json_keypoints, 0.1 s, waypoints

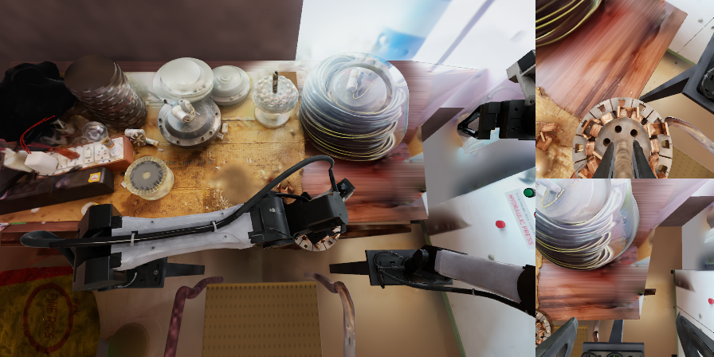R 272 -445 304, 46 1 -89, 0 -100 -1, 92. L 133 -134 134, 28 -55 -79, -83 -55 9, 14. Camera 3 6 708, 36 -1 -93, -1 -100 0
{"right": {"points": [217.3, -446.2, 410.1, 272.7, -389.6, 304.1, 272.3, -501.3, 303.1]}, "left": {"points": [98.8, -67.6, 228.5, 118.4, -143.1, 135.8, 146.6, -124.2, 132.6]}}

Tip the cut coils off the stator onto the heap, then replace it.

{"right": {"points": [217.3, -446.2, 410.2, 272.7, -389.6, 304.2, 272.3, -501.3, 303.1]}, "left": {"points": [122.4, -60.5, 217.1, 154.9, -137.4, 130.3, 170.1, -124.7, 127.1]}}
